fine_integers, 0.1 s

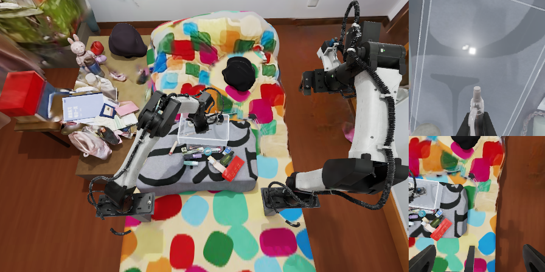R 273 -352 474, 47 1 -88, 1 -100 0, 94. L 383 3 39, 2 -19 -98, -99 -16 1, 12. Camera -174 21 996, 48 -2 -88, -4 -100 0
27312,-35172,47427,-30425,-207,-7582,9400,38285,316,3927,22832,-19491,2073,1165

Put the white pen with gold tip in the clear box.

27308,-35169,47440,-30424,-209,-7587,9400,38341,326,4919,22832,-19491,2073,2559
